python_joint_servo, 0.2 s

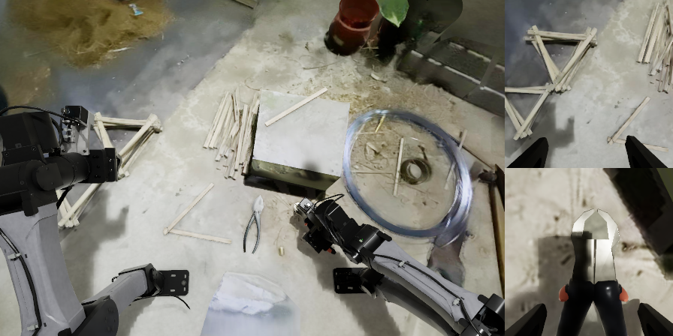R joints 40 61 24 -31 2 -6, 162 -171 17, 29 23 -93, 71 -70 5, 87. L joints 12 77 99 -84 6 12, 278 356 298, 46 1 -89, -1 -100 -1, 74. Camera 68 23 894, 30 0 -95, -1 -100 0
right.servo_j([0.702, 1.067, 0.423, -0.538, 0.028, -0.103])
right.gripper.move(0.087)
left.servo_j([0.211, 1.344, 1.725, -1.468, 0.104, 0.204])
left.gripper.move(0.074)

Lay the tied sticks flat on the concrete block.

right.servo_j([0.706, 1.010, 0.570, -0.750, 0.029, -0.096])
left.servo_j([0.196, 1.227, 1.512, -1.372, 0.159, 0.288])
left.gripper.move(0.046)
